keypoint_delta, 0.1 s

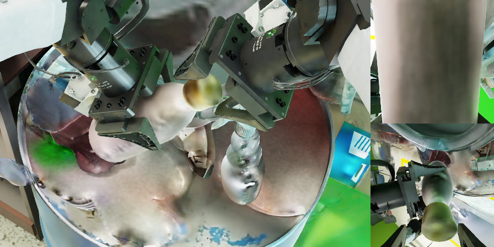R 66 470 383, -55 80 24, 76 60 -24, 66. L 23 577 417, 60 80 -8, 28 -11 95, 75. Camera 784, 8 81 58, 100 -10 0

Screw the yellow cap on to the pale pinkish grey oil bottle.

R502496502496496505504502507 L501508497488507454504498532
